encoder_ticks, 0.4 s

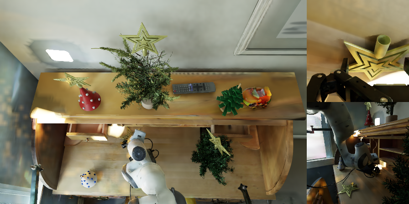R joints 13 49 9 -107 -25 188 8, 657 331 7, 43 32 -84, -59 81 0, 83. Camera 295 53 1413, 40 12 -91, 20 -98 -4
2196,2610,2154,833,1764,4190,2134,83

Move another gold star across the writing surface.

2191,2595,2161,824,1765,4178,2134,39
